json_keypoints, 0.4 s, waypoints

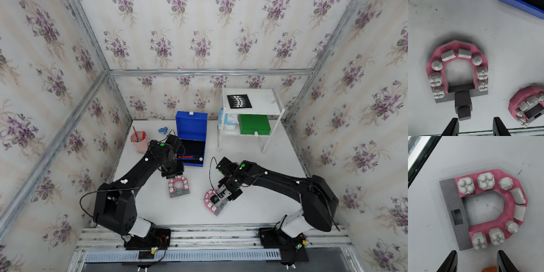R 167 -48 80, -6 25 -96, 80 59 10, 40. L 250 179 126, 4 -19 -98, 18 -96 20, 34. Camera -119 65 882, 63 -2 -77, -1 -100 1
{"right": {"points": [174.4, -78.1, 196.0, 142.8, -65.4, 77.1, 190.7, -29.6, 83.4]}, "left": {"points": [244.5, 201.7, 243.3, 254.5, 152.8, 130.9, 244.8, 204.4, 120.4]}}

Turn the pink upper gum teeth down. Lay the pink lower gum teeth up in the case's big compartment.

{"right": {"points": [161.3, -59.7, 186.2, 113.5, -61.6, 72.1, 152.5, -15.7, 70.9]}, "left": {"points": [208.9, 230.7, 238.4, 198.5, 163.4, 135.1, 233.9, 209.4, 119.1]}}
